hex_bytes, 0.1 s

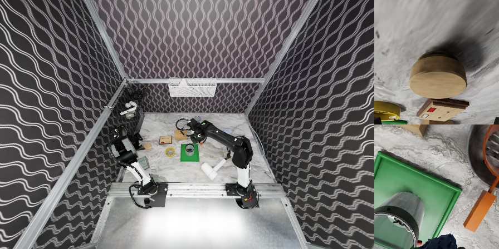R 62 749 441, -10 97 23, 91 0 42, 30. L -373 803 442, 38 91 17, -41 0 91, 92. Camera 887, -1 78 63, 100 1 0

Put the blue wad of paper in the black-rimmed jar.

7DB78982980B7EF7D3B9180080080080080080000E
